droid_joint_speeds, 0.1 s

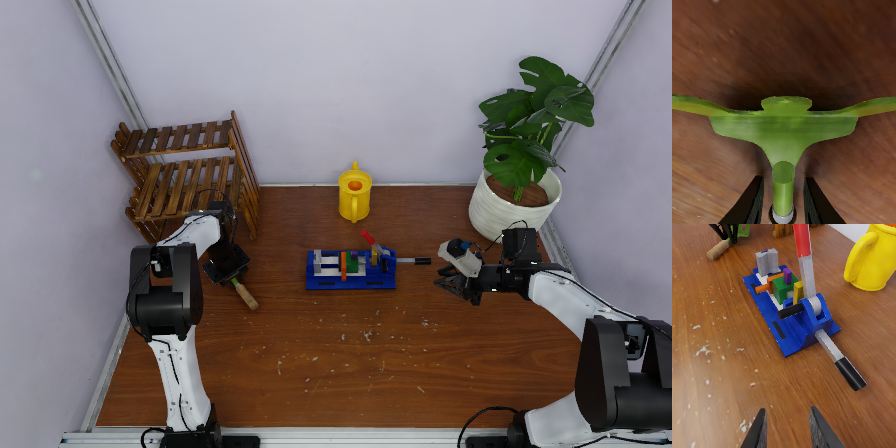R joints -3 88 50 -22 -51 -53, 336 -187 127, 34 76 -56, 91 -41 -1, 30. L joints 3 121 87 -55 1 -38, 396 324 15, 1 -1 -100, 65 -76 1, 30. Camera -108 43 882, 63 1 -78, 0 -100 -1

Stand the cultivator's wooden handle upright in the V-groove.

[0.00, 0.00, 0.00, 0.00, 0.00, 0.00, 0.66, 0.01, 0.02, 0.01, 0.00, 0.00, 0.01, 0.72]
